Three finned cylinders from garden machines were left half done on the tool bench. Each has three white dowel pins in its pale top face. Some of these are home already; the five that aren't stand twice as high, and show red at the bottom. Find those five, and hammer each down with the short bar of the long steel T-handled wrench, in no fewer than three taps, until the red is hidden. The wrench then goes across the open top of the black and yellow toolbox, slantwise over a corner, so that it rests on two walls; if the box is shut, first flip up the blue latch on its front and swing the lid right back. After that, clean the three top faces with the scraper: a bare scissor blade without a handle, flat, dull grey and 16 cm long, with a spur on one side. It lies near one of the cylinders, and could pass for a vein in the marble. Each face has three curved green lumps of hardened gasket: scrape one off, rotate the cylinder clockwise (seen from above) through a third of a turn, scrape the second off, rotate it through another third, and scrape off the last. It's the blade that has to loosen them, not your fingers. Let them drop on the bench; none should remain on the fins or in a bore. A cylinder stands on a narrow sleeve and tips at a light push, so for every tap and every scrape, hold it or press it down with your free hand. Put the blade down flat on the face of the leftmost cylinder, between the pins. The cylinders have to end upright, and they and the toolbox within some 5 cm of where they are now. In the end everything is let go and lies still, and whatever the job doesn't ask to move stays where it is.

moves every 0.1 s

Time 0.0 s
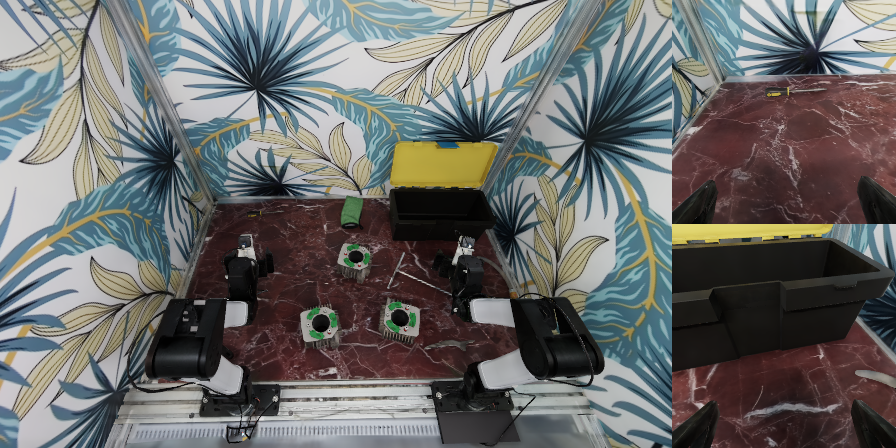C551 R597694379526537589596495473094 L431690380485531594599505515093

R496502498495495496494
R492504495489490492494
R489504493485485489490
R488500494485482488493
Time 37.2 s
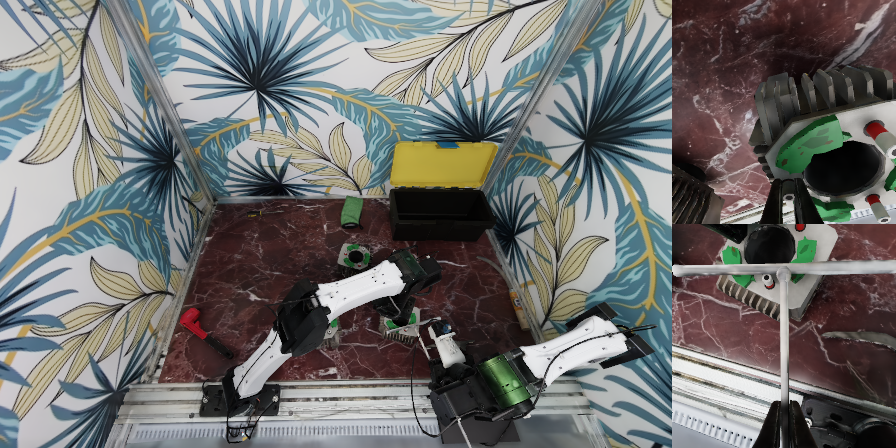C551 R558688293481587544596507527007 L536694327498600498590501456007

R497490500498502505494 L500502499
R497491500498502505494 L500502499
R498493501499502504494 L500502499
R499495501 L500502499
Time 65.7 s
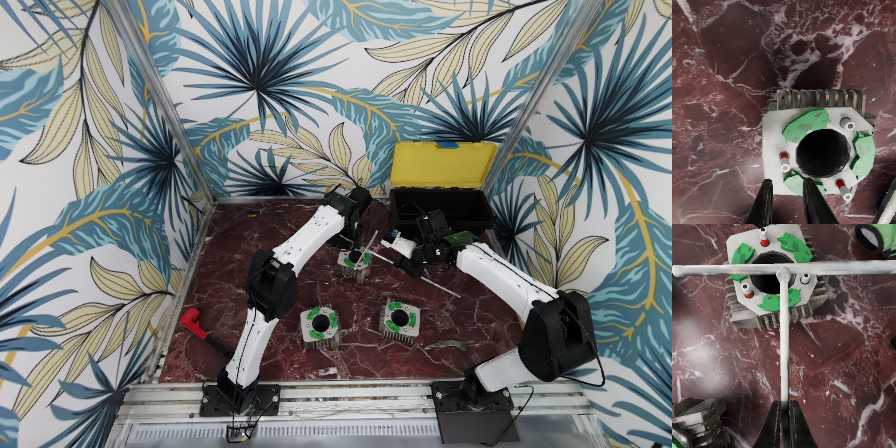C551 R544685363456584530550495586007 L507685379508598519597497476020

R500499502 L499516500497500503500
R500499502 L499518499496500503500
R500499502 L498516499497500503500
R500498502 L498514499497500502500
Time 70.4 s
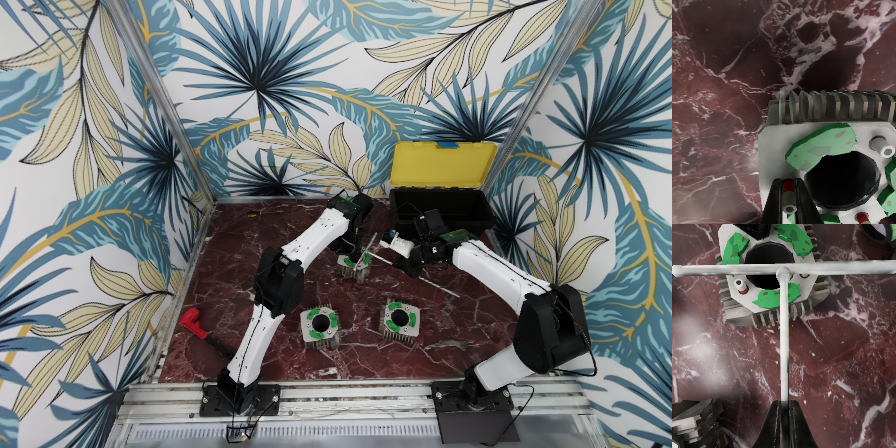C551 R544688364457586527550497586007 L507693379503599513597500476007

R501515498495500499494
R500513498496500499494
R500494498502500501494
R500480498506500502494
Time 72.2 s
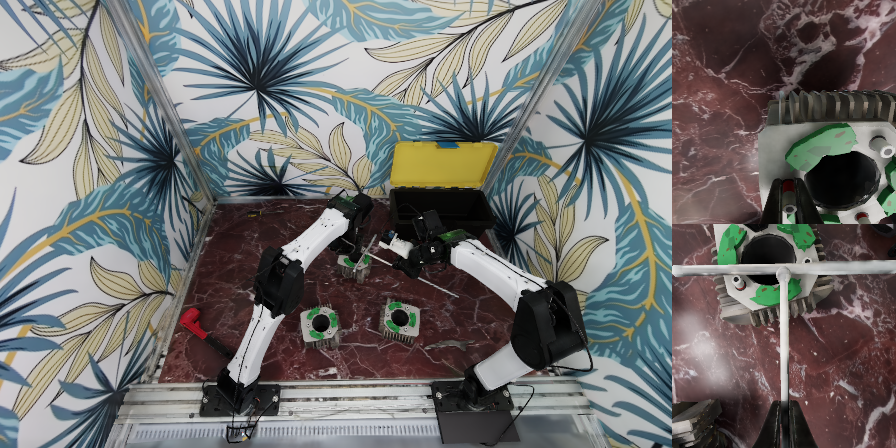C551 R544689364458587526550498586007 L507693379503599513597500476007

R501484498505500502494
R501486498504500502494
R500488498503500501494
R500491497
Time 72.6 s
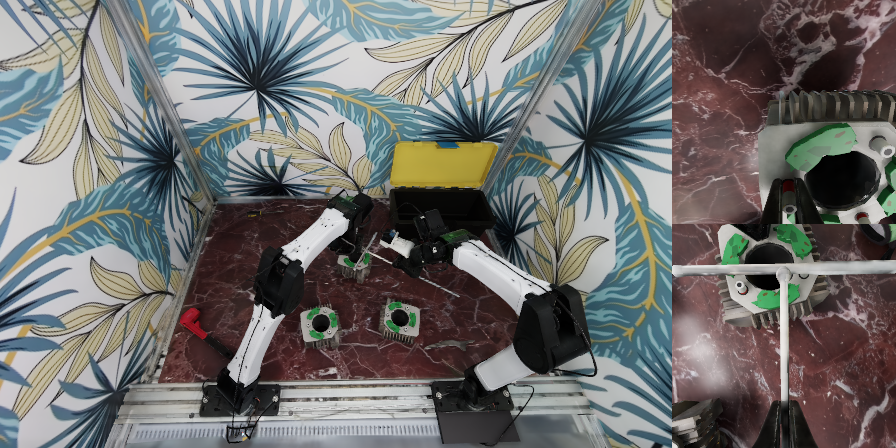C551 R544687364457586528550497586007 L507693379503599513597500476007

R500492498
R501492498
R501492498
R501492498
R501495498
R501499498
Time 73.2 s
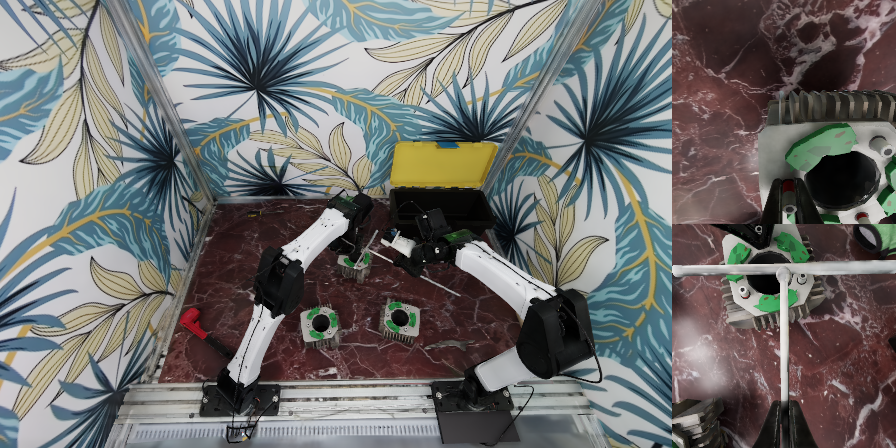C551 R544685364456585530550495586007 L507693379503599513597500476007

R501502499
R501502499
R500502499
R500502499
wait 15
R499504500
R499507500498500500494
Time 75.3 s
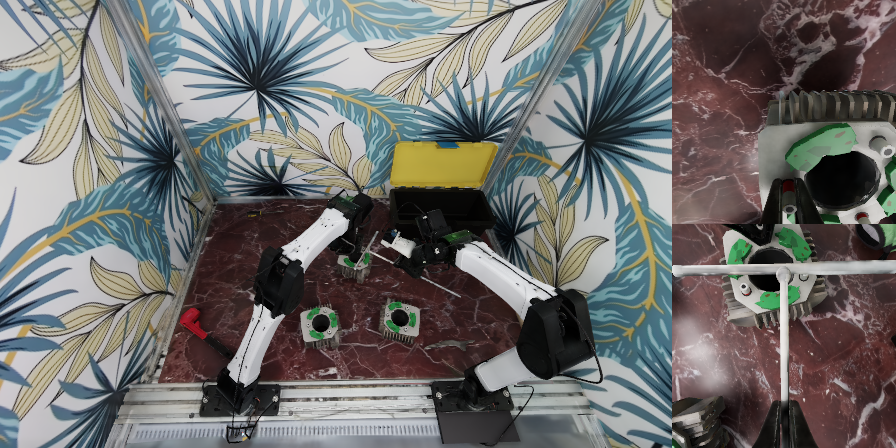C551 R545686363457585529551496586007 L507693379503599513597500476007

R499517500495500498494
R499524502493500498494
R499527502492499497494
R499520502494499498494
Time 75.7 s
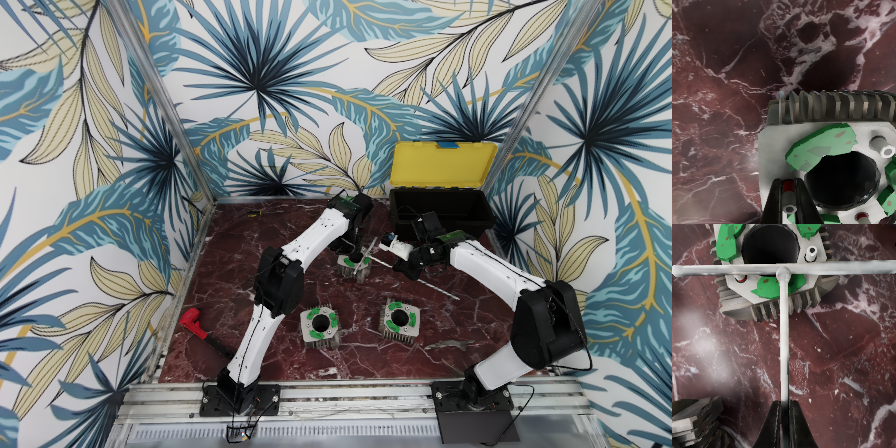C551 R545692363459588524551500586007 L507693379503599513597500476007

R498509501
R499494501502499501494
R499483501505499502494
R499478501506500502494
R499474501508499503494
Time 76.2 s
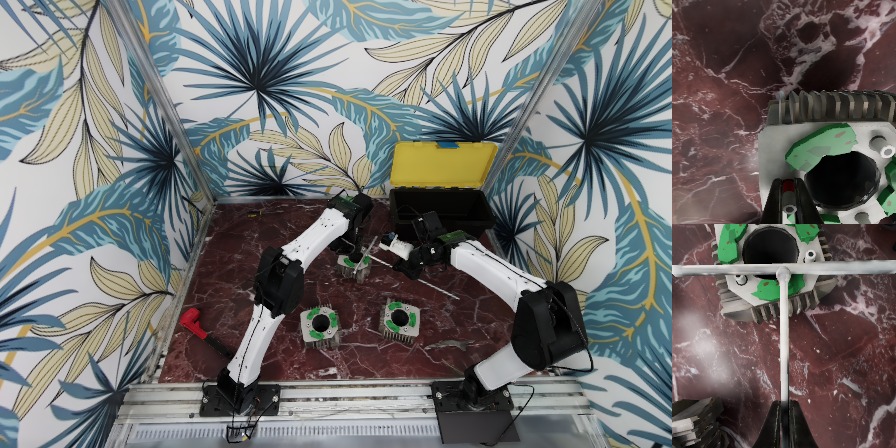C551 R545689363458587526551499586007 L507693379503599513597500476007

R499480501506499502494
R499488501503499501494
R499495501
R499496501
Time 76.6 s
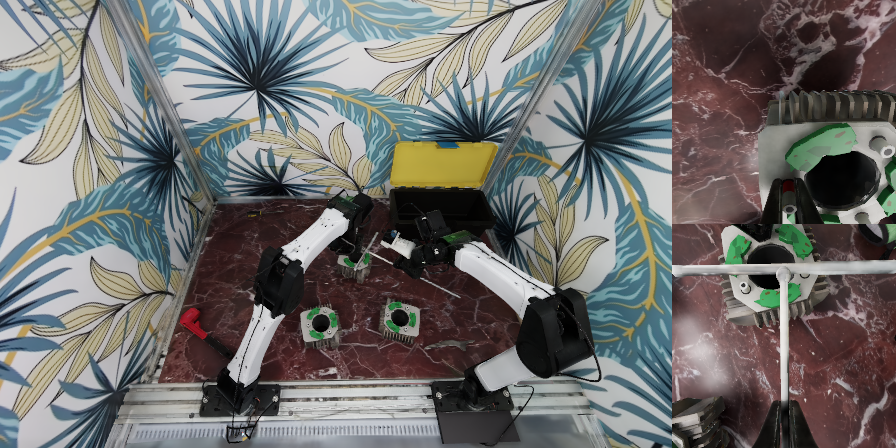C551 R545687363457585529551497586007 L507693379503599513597500476007

R499495501
R499495501
R499495501
R499495502
R499495503
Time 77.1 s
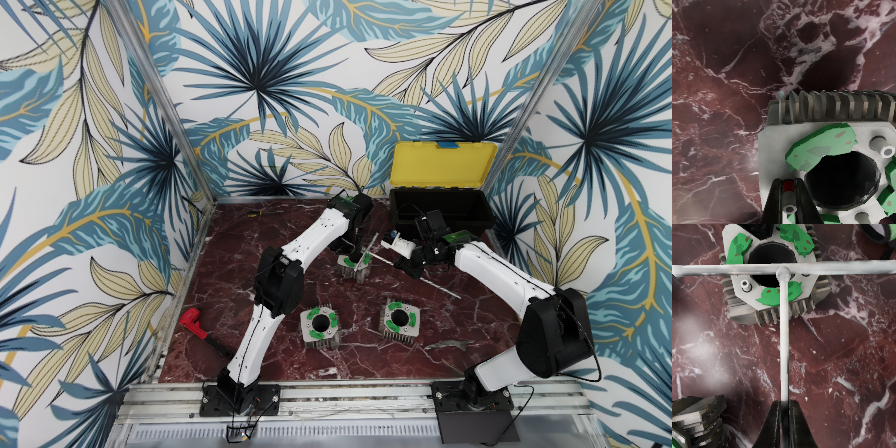C551 R545686363457586528551497586007 L507693379503599513597500476007

R498496503
R499498501
R499499500
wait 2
L500501500500500500514
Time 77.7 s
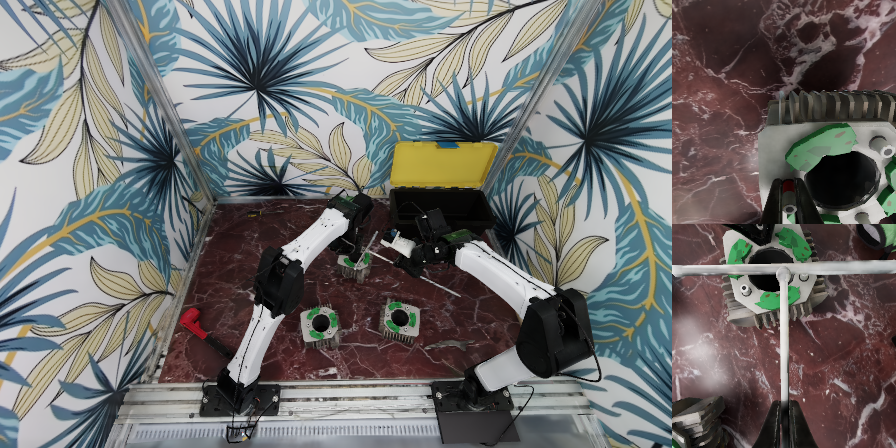C551 R544686364457585529550496586007 L507693379503599513597500476008

L500501499500500500514
L500501499500500500512
L502501498
L501501499
L501501499
L501501499
L502501499
L501501499
L501501499
L501487499502500498500
L502473499505500496500
L502459499508500494500
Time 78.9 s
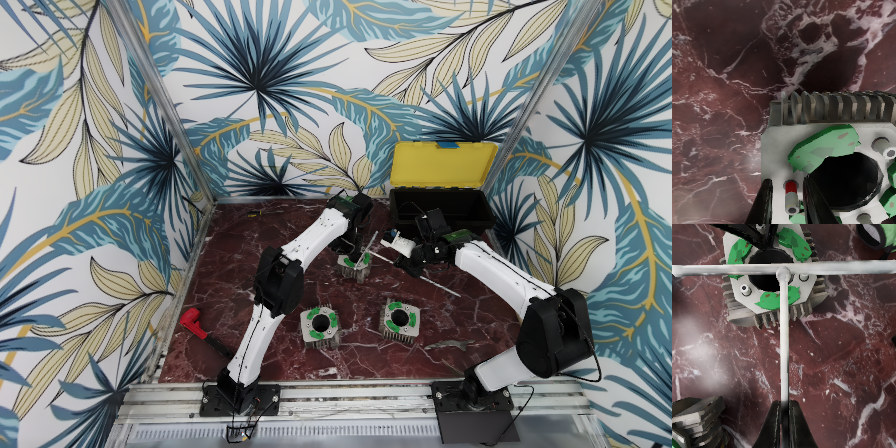C551 R544686364457585529550496586007 L507693379503599513597500476020

L502444499511500491500
L502445500511500492500
L499441502514502490500
L496444502515503489500
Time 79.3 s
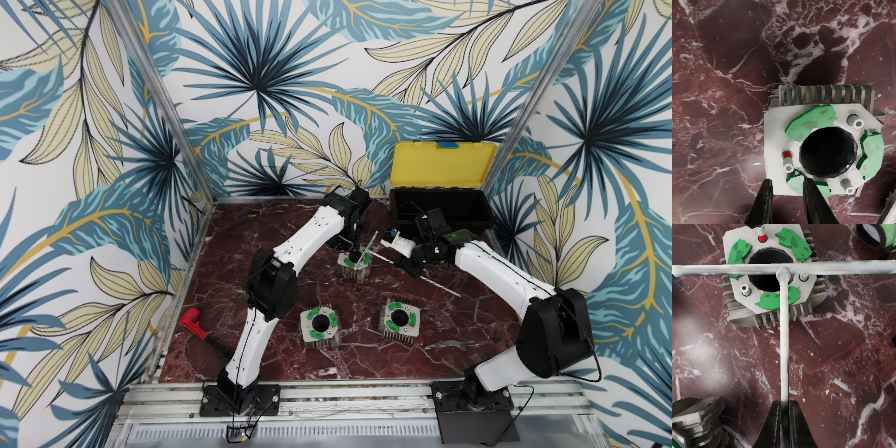C551 R544686364457585529550496586007 L506686377507598517597497475020

R496490510500497500494 L485460503517509487500
R493480519500494499494 L478472507520514485500
R489481532500490499494 L476479513522514486500
R488494535498487498494 L484477521524514486500
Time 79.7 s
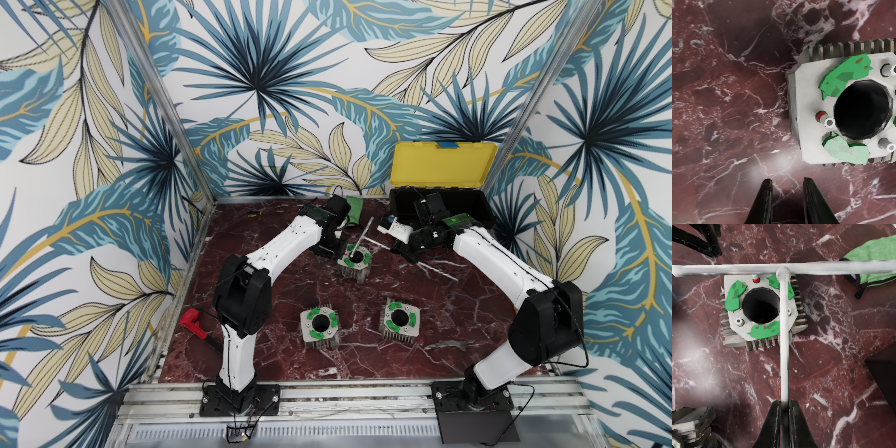C551 R540676373454583531545492589007 L495687373515597521594493466020

R489508532495486496494 L494474524526515486500
R494514520493489496494 L501472522523512488500
R494521519494488496494 L512463517520512489500
R493525520495488497494 L520454515519511490500
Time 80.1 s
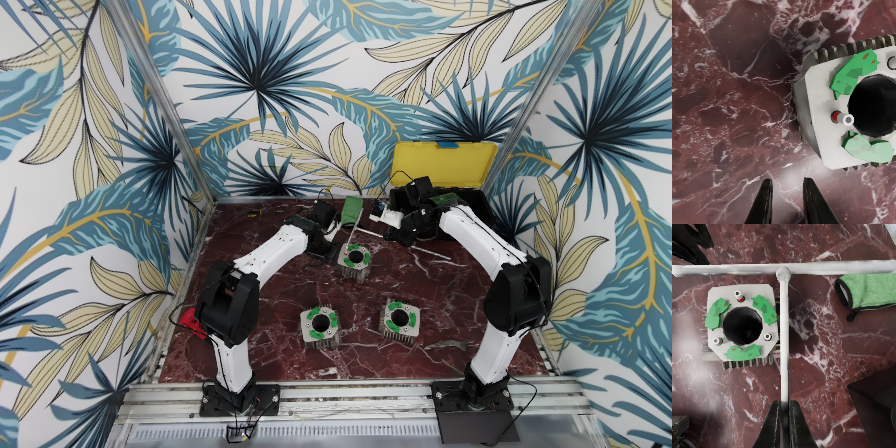C551 R537676383452584525534491594007 L493689374525593529588491454020

R491531528495487498494 L523451510518512490500
R495530520495490498494 L517454508515509491500
R499524507495493498494 L525457502516513490500
R502515495495496499494 L532460498518517489500
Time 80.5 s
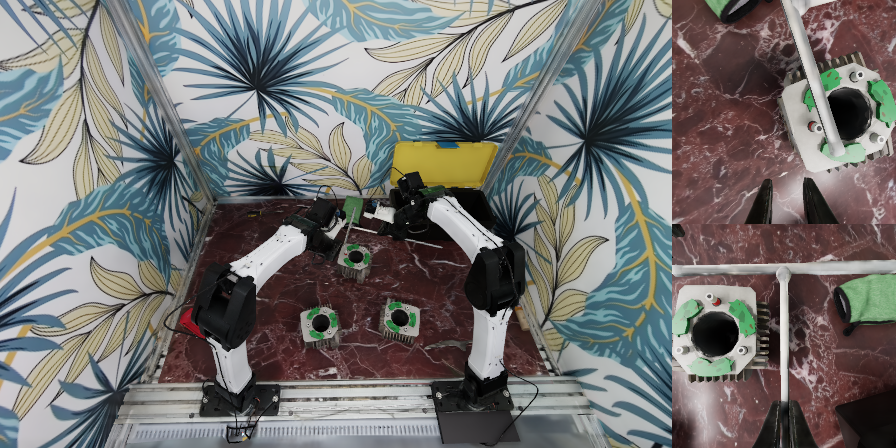C551 R534682390452585520525492597007 L497685375532589532583490445020

R501509495496498500494 L539464494520521488500
R501508496496499500494 L542465493521522487500
R502508497497499500494 L541468496522522487500
R502508498497500499494 L539469499522520487500
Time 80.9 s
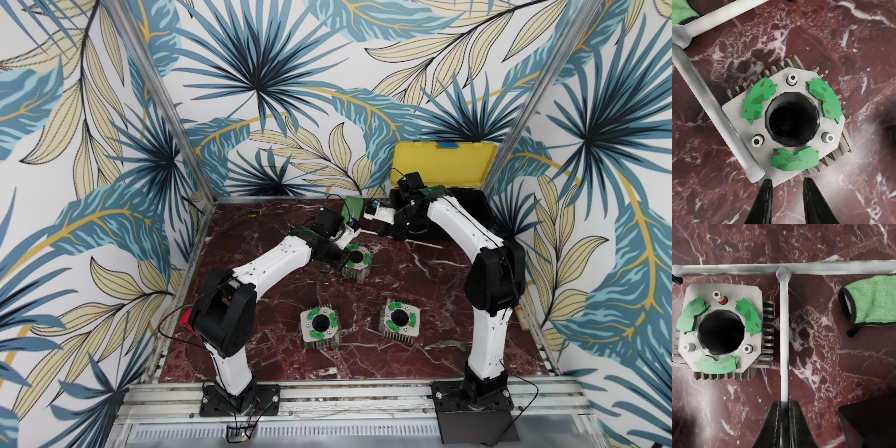C551 R534682390451585518523493597007 L507687369543585531569491428020

R502508499 L533468502520517487500
R501508499 L528468505519513488500
R501506499 L524468506518511488500
R501503500 L522470506516509489500
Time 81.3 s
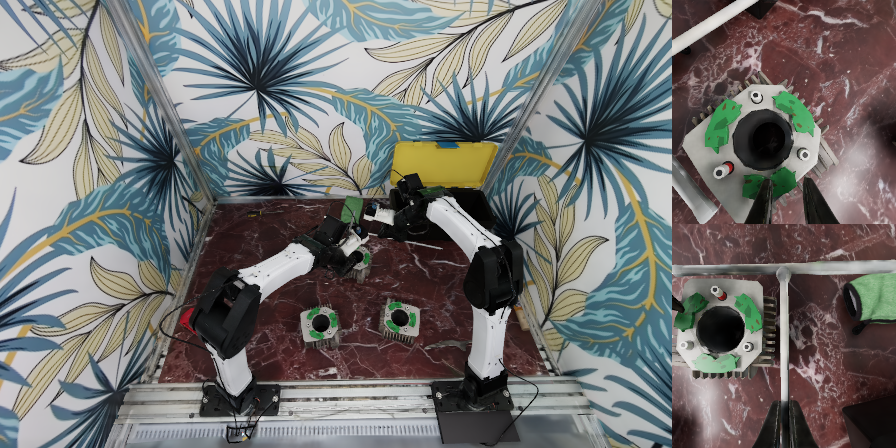C551 R535684389452586516523495597007 L512689367551580531559494420020

L520470505515508489500
L519469506514507490500
L518471505514506490500
L518472505513506491500
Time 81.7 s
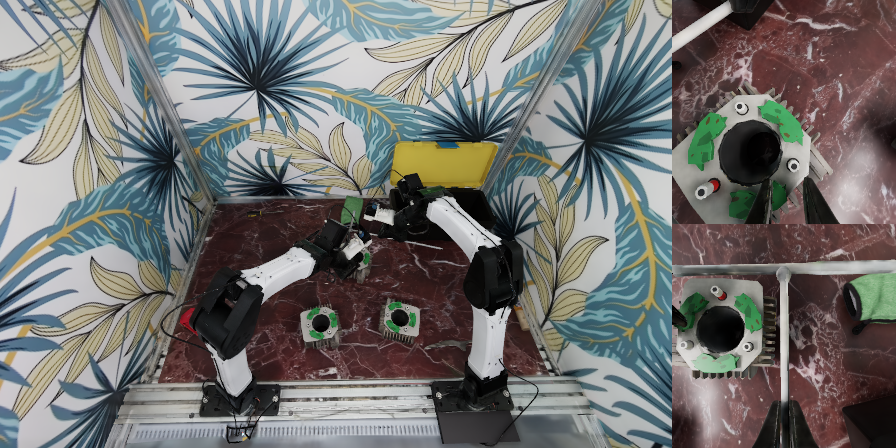C551 R535684389452586516523495597007 L515690367555577532554496416020

L517473505512506491500
L515471506511505491500
L513471507510503492500
L511472507509502493500
